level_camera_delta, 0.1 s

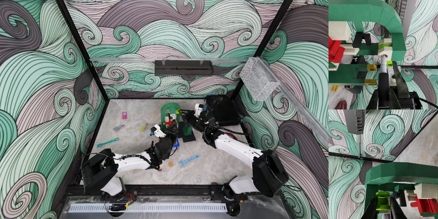R 99 624 507, -63 15 76, 26 97 3, 19. L 62 640 425, 34 0 94, 0 -100 0, 15. Camera 887, 0 76 64, 100 0 0

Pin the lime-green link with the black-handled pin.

R500500500500500500481 L499499504500500500485
